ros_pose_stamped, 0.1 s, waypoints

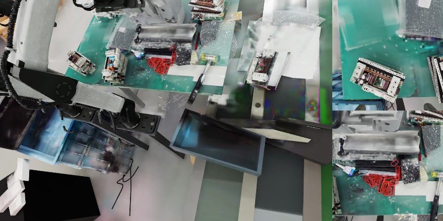R 273 -203 322, 49 -2 -87, 0 -100 2, 94. L 262 196 284, 41 -1 -91, -3 -100 -1, 53. Camera -169 -576 668, 31 39 -87, 26 -91 -32
right_pose: {position: {x: 0.2729, y: -0.2027, z: 0.3219}, orientation: {x: 0.967, y: 0.003, z: 0.255, w: 0.011}}
right_gripper: {position: 0.0940}
left_pose: {position: {x: 0.2625, y: 0.1964, z: 0.2840}, orientation: {x: -0.978, y: 0.016, z: -0.207, w: 0.000}}
left_gripper: {position: 0.0531}

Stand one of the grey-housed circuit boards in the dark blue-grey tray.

left_pose: {position: {x: 0.2432, y: 0.1909, z: 0.2340}, orientation: {x: -0.980, y: 0.089, z: -0.178, w: -0.001}}
left_gripper: {position: 0.0519}
